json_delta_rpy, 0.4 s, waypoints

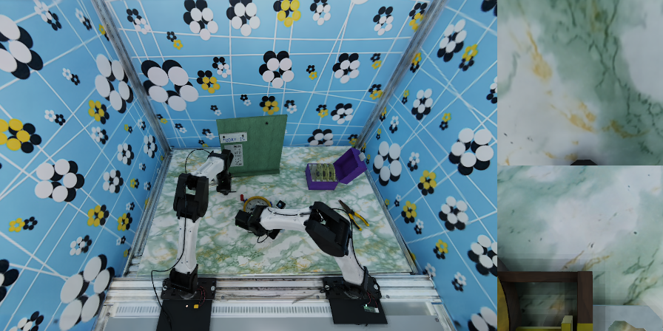R 248 -33 25, 45 -38 -81, -65 -76 0, 15. L 427 196 19, 1 -1 -100, 100 4 1, 28. Camera -129 66 893, 64 1 -77, 0 -100 -2

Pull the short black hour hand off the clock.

{"right": {"grip": 0.00}, "left": {"position": {"x": -15.5, "y": -21.0, "z": 60.8}, "rotation": {"roll": 0.3, "pitch": -0.1, "yaw": -10.6}, "grip": 0.31}}
